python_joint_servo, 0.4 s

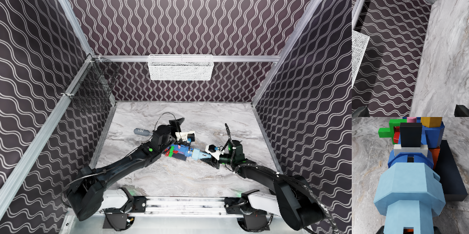R joints 16 72 19 14 -48 -32, 231 -105 101, 28 87 -41, 95 -30 1, 38. L joints -43 76 48 14 -3 58, 323 11 259, 74 -62 -25, -49 -24 -84, 82. Camera -104 45 890, 62 1 -79, 1 -100 0
right.servo_j([0.283, 1.261, 0.331, 0.253, -0.845, -0.553])
right.gripper.move(0.038)
left.servo_j([-0.750, 1.332, 0.835, 0.250, -0.045, 1.018])
left.gripper.move(0.082)

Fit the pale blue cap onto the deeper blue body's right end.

right.servo_j([0.305, 1.275, 0.348, 0.283, -0.852, -0.534])
right.gripper.move(0.000)
